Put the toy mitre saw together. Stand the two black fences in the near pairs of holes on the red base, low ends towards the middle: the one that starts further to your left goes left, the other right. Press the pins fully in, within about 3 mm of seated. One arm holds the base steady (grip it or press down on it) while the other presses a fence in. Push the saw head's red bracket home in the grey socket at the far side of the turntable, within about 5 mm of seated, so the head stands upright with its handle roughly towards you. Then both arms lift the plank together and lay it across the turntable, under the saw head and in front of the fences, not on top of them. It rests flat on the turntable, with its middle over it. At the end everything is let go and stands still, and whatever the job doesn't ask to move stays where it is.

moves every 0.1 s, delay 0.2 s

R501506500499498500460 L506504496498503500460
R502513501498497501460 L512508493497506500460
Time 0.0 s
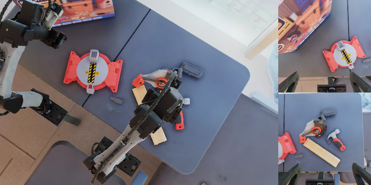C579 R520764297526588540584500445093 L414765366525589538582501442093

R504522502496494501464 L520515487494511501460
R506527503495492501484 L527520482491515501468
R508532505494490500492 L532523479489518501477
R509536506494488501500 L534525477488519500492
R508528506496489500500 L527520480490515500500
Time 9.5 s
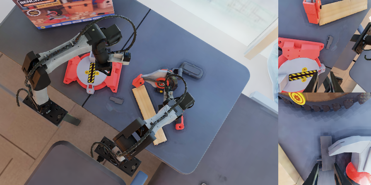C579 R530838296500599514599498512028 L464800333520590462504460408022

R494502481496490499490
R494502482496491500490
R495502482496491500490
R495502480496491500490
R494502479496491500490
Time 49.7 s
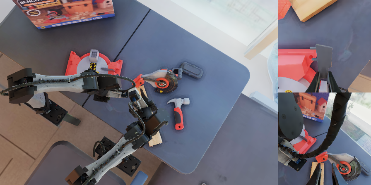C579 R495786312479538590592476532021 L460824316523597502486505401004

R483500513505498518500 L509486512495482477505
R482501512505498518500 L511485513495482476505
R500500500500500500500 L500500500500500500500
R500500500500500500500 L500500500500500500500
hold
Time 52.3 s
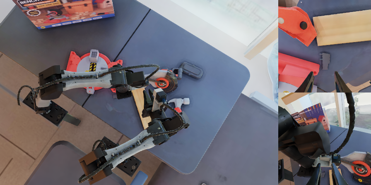C579 R503780310465523591592528528021 L480822318506600501520500402039

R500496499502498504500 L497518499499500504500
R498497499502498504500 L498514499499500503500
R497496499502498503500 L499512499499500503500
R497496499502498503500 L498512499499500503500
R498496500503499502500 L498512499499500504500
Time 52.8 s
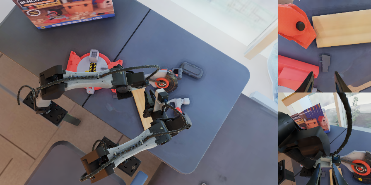C579 R504779310465523591591531528021 L480824318506600501520500402039

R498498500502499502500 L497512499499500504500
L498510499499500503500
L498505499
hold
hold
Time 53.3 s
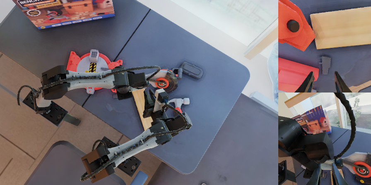C579 R504778310463520591590531530021 L479827318503600501520500402039

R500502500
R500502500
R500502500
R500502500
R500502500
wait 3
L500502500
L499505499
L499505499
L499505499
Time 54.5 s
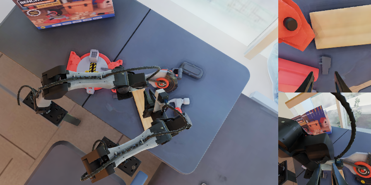C579 R504778310463520591590532530021 L479828318503600501520500402039

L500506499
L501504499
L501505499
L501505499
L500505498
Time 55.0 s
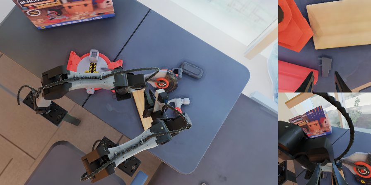C579 R504778310463520591590532530021 L478830318502600501520500402039

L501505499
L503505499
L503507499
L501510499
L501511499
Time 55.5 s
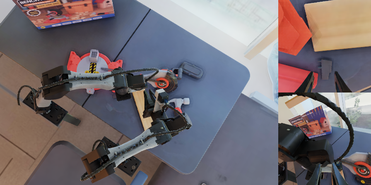C579 R504778310463520591590532530021 L478833318503600501520500402039

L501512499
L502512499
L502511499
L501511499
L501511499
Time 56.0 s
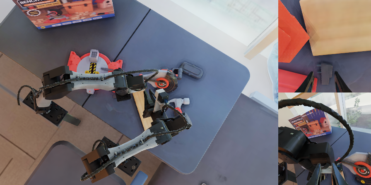C579 R504778310463520591590532530021 L478836318503600501520500402039

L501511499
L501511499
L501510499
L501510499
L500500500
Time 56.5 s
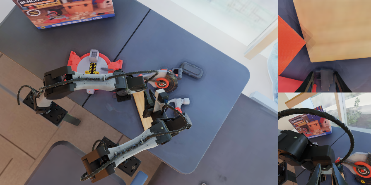C579 R504778310463520591590532530021 L478838318503600501520500402039

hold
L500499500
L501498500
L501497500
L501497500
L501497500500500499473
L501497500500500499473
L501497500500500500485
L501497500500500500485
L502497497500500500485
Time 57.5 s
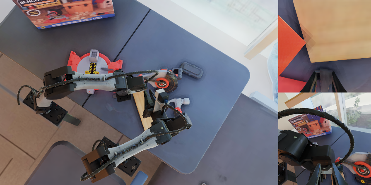C579 R504778310463520591590532529021 L478838318503600501520500402028

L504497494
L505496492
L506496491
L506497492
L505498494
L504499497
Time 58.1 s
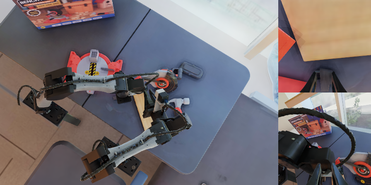C579 R504778310463520591590532529021 L478838315503600501519500402028

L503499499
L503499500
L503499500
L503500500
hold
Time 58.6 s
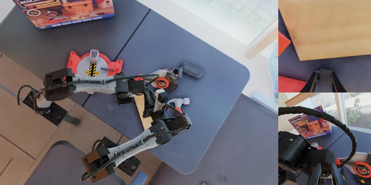C579 R504778310463520591590532529021 L479837314504600501520500402028

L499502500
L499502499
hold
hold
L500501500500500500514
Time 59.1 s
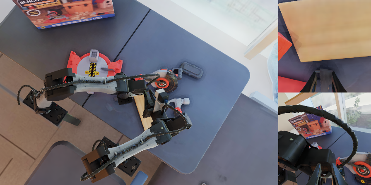C579 R504778310463520591590532529021 L479837314504600501520500402028

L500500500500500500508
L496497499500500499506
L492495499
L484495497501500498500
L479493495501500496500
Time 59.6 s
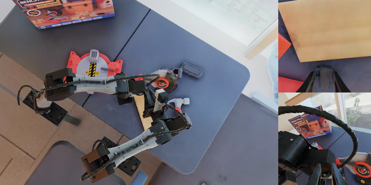C579 R504778310463520591590532529021 L479838314503600501520500402036

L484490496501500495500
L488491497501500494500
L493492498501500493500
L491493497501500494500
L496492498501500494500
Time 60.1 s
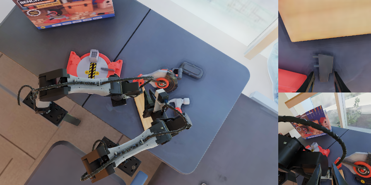C579 R504778310463520591590532529021 L471838312503600501520500402036

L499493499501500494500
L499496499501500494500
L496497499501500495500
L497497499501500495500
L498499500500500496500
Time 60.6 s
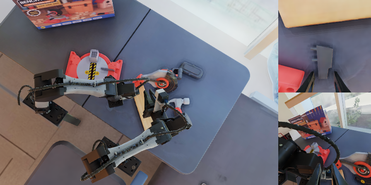C579 R504778310463520591590532529021 L469838311506600501520500402036

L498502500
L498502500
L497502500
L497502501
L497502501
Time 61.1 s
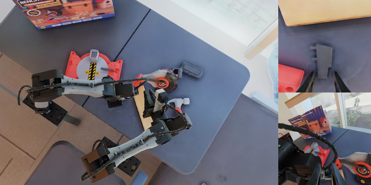C579 R504778310463520591590532529021 L469838311508600501520500402036

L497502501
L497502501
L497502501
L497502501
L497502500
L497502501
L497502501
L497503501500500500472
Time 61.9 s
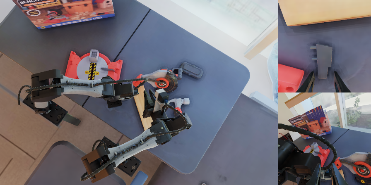C579 R504778310463520591590532529021 L469838311509600502520500402036

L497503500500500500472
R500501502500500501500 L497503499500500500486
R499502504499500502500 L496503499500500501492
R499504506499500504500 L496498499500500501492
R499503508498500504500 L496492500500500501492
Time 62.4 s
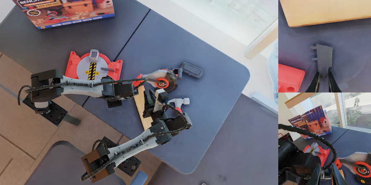C579 R504779310463520591590533529021 L469838312509600502520500402017

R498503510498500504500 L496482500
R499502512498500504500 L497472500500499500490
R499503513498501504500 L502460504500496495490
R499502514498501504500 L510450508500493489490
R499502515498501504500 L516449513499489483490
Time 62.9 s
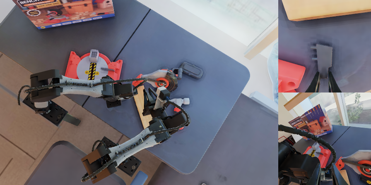C579 R503782313462521590587542527021 L467836311507600502520501402017

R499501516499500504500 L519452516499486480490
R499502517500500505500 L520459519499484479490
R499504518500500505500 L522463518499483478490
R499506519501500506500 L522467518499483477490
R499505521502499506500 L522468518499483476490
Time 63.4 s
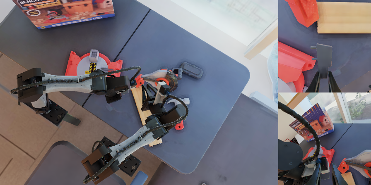C579 R501785318459520589582551526021 L472821316527596504534495406017

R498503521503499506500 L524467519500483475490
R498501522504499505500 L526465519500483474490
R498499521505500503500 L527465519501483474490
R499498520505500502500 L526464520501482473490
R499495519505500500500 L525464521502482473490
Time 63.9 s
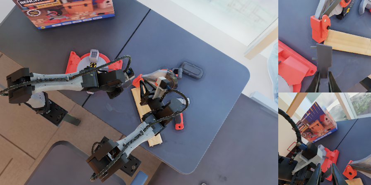C579 R498791324455516588574562527021 L478814321547588510549483415017

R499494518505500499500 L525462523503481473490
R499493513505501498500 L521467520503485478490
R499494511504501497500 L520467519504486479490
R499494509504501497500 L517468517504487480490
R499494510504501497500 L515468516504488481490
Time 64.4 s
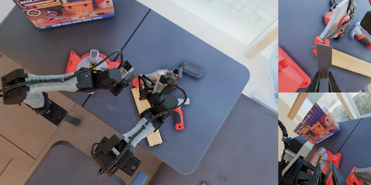C579 R497792329454513588571565528021 L484808325562576520559472424017

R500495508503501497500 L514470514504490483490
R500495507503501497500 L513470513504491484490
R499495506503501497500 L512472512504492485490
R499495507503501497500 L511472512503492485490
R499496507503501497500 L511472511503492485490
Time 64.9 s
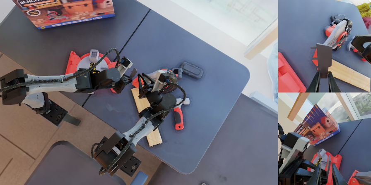C579 R497791331454512588571564529021 L487805329568568528563466430017

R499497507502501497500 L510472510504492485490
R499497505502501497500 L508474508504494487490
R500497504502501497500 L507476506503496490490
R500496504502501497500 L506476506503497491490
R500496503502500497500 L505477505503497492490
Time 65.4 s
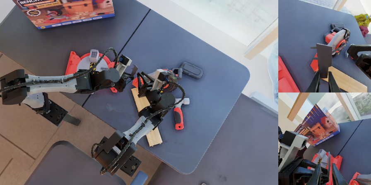C579 R496791332454512588571564528021 L489803331571563533565461434017

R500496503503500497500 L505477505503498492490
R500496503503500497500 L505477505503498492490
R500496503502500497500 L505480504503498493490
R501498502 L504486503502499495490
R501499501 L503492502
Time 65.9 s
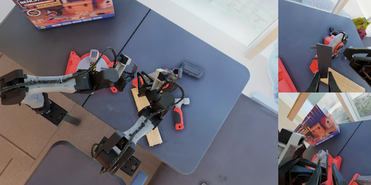C579 R496791333454512588572563529021 L490799332573559535564459435017

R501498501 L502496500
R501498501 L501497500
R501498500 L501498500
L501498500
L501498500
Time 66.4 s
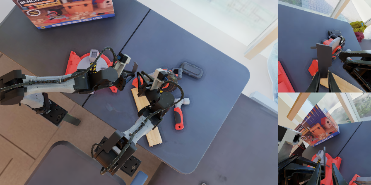C579 R496791333455512588573562529021 L490798332574557536564459435017

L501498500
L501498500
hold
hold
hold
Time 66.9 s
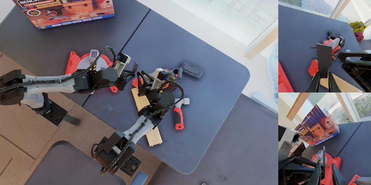C579 R496791333454512588573562529021 L491797332574557536563458435017

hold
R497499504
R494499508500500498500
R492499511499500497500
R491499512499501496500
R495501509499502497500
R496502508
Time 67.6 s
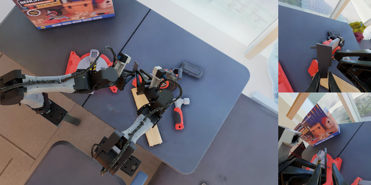C579 R494790336454513588574560530021 L491797332574557536563458435017

R497501508
R496501509
R497500507
R498501507
R498501508
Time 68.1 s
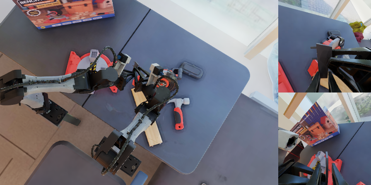C579 R492791338455515588575559529021 L491797332574557536563458435017

R498501507
R499501506
R499501504
R499501504
R499501503
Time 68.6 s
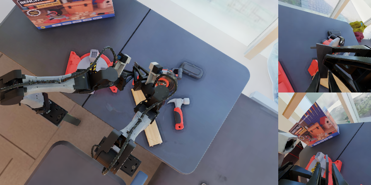C579 R492791339456515588576559528021 L491798332574557536563459435017

R499501503
R499501502
hold
hold
hold
hold
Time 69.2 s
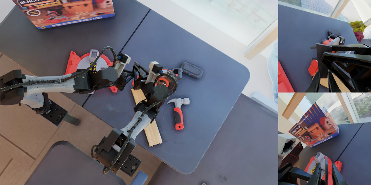C579 R492791340456515589576559528021 L490798332574557535563459435017

R499501500499499501479
R499501500499499501479
R500501500500500500492
hold
hold
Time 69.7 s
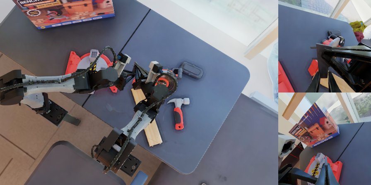C579 R492791340456515588575560527003 L490798332574557535563459435017

hold
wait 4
L501500500500500500514
L501500500500500500510
L501500500500500500507
R500501499498500502498
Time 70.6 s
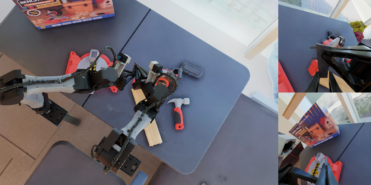C579 R492791340456514588576558529003 L490798332574557536563459435028

R500501499498500503498
R500501499498500503498
R500501499498500503497 L496497498
R500501499498500503498 L491493495
R500501499498500503497 L481492494502502502500
R500501499498500502497 L472492493504504505500
R493504503498496497498 L462502495507508510500
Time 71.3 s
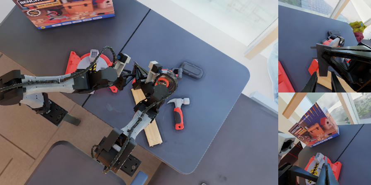C579 R492791340456514588576558529003 L489795332574556536563458434027

R486506506498492492497 L453517497510511517500
R478507511499487485498 L447534499511514524500
R473508514499484481497 L446540502512515527500
R471512514499482479497 L446540502513516527500
R471516513498482478497 L446540500513517527500
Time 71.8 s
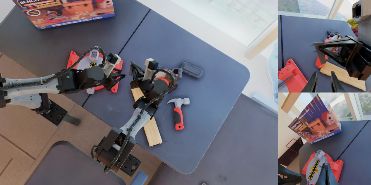C579 R486792343448521583577553535003 L476791332574557534557473423027

R472519511497483478497 L446540500513517527500
R472520510497483477497 L446540500514517527500
R471520508497483477497 L445540501514518527500
R470520507497483477497 L445540500514518527500
R469521505497482477497 L444540501514518526500
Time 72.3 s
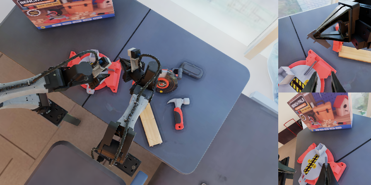C579 R473796349436537567577535554003 L460797334566567535545502411027

R468521504497482477497 L445540500513518526500
R468520503497482477497 L444540500513518525500
R468520502497482478497 L446539499513519525500
R480515500497488483497 L459534496508515520500
R480515499497488484497 L460534496508515520500
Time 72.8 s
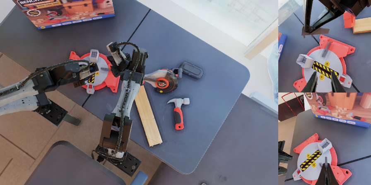C579 R459802352433555550568518571003 L441804338557572539526530408027

R477516499497487483497 L458536497508516520500
R481512501498489486497 L463534496506512518500
R476513500498487485498 L462534495506514518500
R476514499498486483497 L462535494507516519500
R480512501499488486498 L465535494504512517500
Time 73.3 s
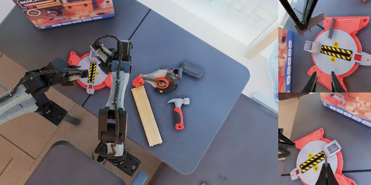C579 R449806352435567537558510581003 L429809340552573544508547412027

R475513499498486485498 L469539491503512516500
R474516498497486483497 L474540491502513514500
R467517500497483480498 L479540491499510512500
R463518498497481479498 L488533491497507508500
R479515496497487484497 L497522490496506505500
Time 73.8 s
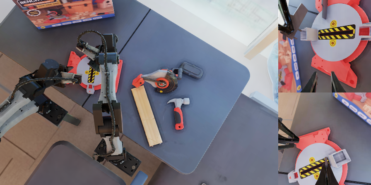C579 R436809354442578525542502591003 L417818343544575549492557418027

R486516496497489485498 L498518490496504503500
R489516496496490486497 L498516491495503502500
R486515500497490486498 L497516491495502502500
R488513496497491489497 L497516490494501502500
R492513493497493491498 L497517490494501502500
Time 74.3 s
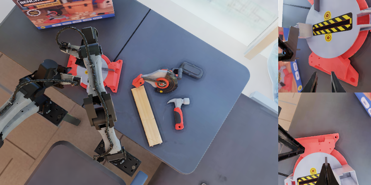C579 R425813355452587515526498596003 L417819342545576548487559420027

R497513495498495493498 L497514492495501502500
R497512498499496494498 L497509494496500501500
R495512498499496495498 L498505496497500501500
R495510498499496495498 L499503497
R496510499500497496498 L499503498
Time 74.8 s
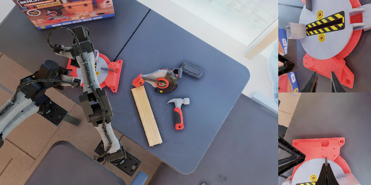C579 R422817353457590510520499598003 L417823340544578545485555418027

R498510499500498497498 L499502499
R498512499500499497497 L499502500
R499512499
R500512498
R501511498
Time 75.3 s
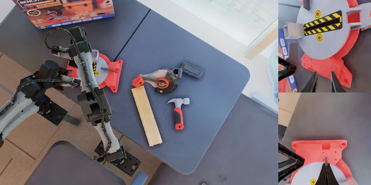C579 R420819353459591510519498598003 L417824340544579544485554417027

R501510498
R501510498
R501510498
R501509498
R501506498
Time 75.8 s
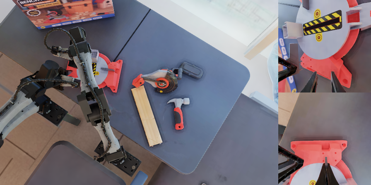C579 R420820353460591510518498598003 L417824340544579543485554417027

R501502499
hold
hold
hold
R498501499500498501498 L500503499501500500474
R497503499501497502498 L500506499501500500474
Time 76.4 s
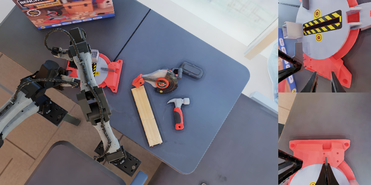C579 R420821353461592509518499598003 L417824340544579543485554417027

R496505498501496503498 L500508499501500500490
R494506498501496503498 L501506500
R494502499502497503498 L502502502503499499500
R494499500502498504497 L502502502503499498500
R495498500501498503498 L501505502
